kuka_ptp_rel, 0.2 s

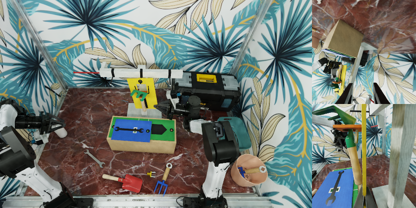R joints 9 110 58 59 -71 12, 408 -81 229, 17 98 4, 98 -16 -11, 4. L joints 37 106 90 -90 53 -89, 321 371 199, 33 -74 -59, 78 56 -27, 34. Camera -108 -64 896, 62 -2 -78, 0 -100 2

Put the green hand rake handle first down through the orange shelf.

R: PTP_REL {A1 0.01, A2 -0.37, A3 0.04, A4 -1.36, A5 0.05, A6 -1.00}
R: GRIP(0.0)
L: GRIP(34.4)
